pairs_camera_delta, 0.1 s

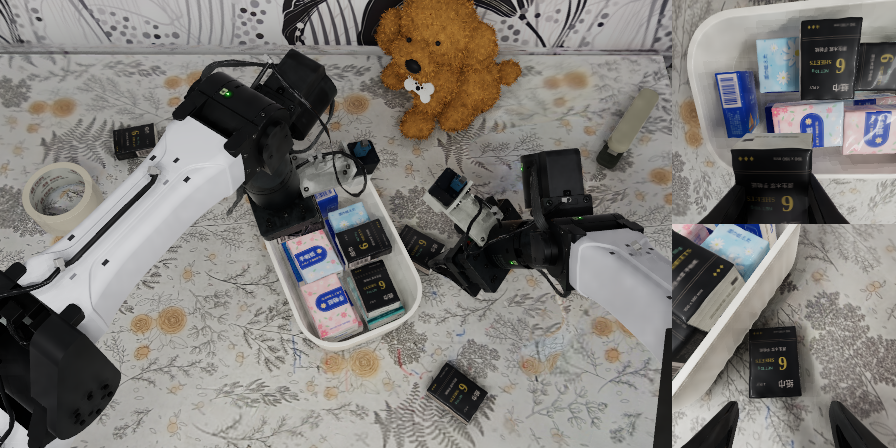R 151 30 827, -52 5 85, 59 -70 40, 66. L -53 -11 763, 15 33 93, 34 87 -36, 38. Camera 808, -1 -44 -90

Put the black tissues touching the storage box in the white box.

R: position x=-8 y=+2 z=+1 rotation rx=+1.1 ry=-2.8 rz=-1.3 grip=-1 | L: position x=+0 y=-1 z=+30 rotation rx=+0.5 ry=-1.6 rz=-1.2 grip=-13
